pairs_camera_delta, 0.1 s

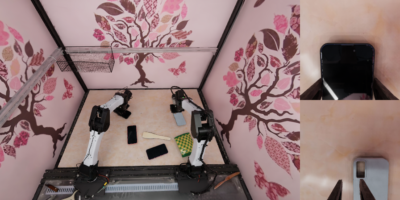R 199 88 1010, -12 32 94, 98 -11 16, 25. L -250 98 1058, -31 46 84, 51 -66 55, 75. Camera 893, 0 -64 -77

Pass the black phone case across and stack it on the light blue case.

R: position x=-25 y=-14 z=-27 rotation rx=+0.4 ry=-8.2 rz=+9.4 grip=+1 | L: position x=+1 y=+3 z=-1 rotation rx=-1.0 ry=-0.2 rz=-0.3 grip=-12
